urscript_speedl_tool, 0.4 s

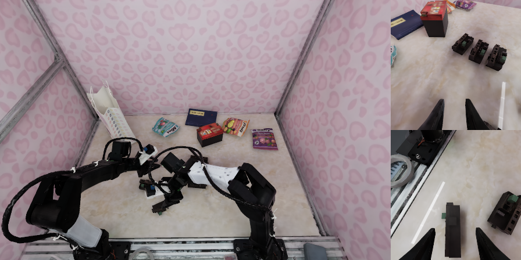R -149 800 294, -58 76 -28, -43 0 90, 58. L -192 788 461, 76 55 35, 42 -1 -91, 31. Camera 880, -1 76 65, 100 1 0

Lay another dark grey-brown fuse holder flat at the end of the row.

speedl(in_tool([-0.061, -0.016, 0.050, 0.05, -0.04, 0.04]), a=5) # right
rq_move(95) # right
speedl(in_tool([0.000, 0.000, 0.000, 0.00, 0.00, 0.00]), a=5) # left
rq_move(167) # left
